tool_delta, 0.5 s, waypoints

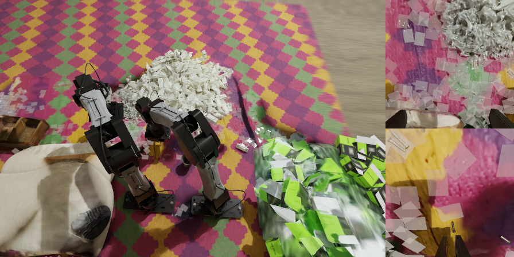R -127 873 450, -3 100 3, 100 3 -8, 11. L -325 776 511, -2 95 31, 99 -2 10, 88. Camera 907, 2 86 51, 100 -2 0

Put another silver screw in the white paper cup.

R498498513497497484510 L500500500500500500499
